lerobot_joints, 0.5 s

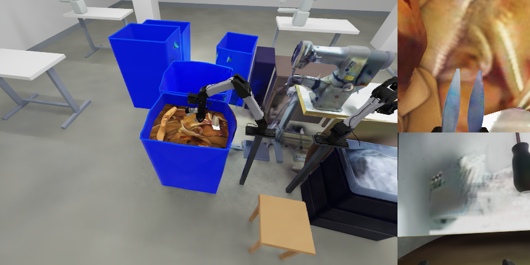R joints -63 112 86 -52 -35 -52, 277 -551 96, 59 11 -80, -6 -98 -19, 59. L joints 87 126 98 -56 2 -11, 27 671 22, 2 8 -100, 99 12 3, 30. Camera -918 494 951, 65 13 -74, 19 -98 -1
{"right_j1.pos": -62.8, "right_j2.pos": 112.5, "right_j3.pos": 86.3, "right_j4.pos": -51.5, "right_j5.pos": -34.5, "right_j6.pos": -52.3, "right_grip.pos": 64, "left_j1.pos": 86.7, "left_j2.pos": 126.0, "left_j3.pos": 97.7, "left_j4.pos": -56.0, "left_j5.pos": 1.8, "left_j6.pos": -10.5, "left_grip.pos": 33}

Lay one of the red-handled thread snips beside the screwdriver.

{"right_j1.pos": -60.2, "right_j2.pos": 100.6, "right_j3.pos": 75.6, "right_j4.pos": -57.2, "right_j5.pos": -38.8, "right_j6.pos": -44.4, "right_grip.pos": 64, "left_j1.pos": 84.4, "left_j2.pos": 113.3, "left_j3.pos": 87.5, "left_j4.pos": -62.5, "left_j5.pos": 7.8, "left_j6.pos": -10.9, "left_grip.pos": 26}
